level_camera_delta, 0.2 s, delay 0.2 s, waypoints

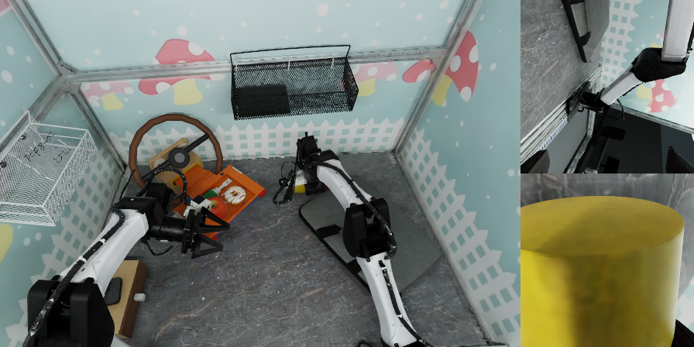R 158 819 646, 5 90 44, -22 -42 88, 83. L -120 629 320, 96 27 -6, 28 -95 15, 85. Camera 861, -3 77 64, 100 3 0

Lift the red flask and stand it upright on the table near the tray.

R500500500500500500458 L499500500499500501501
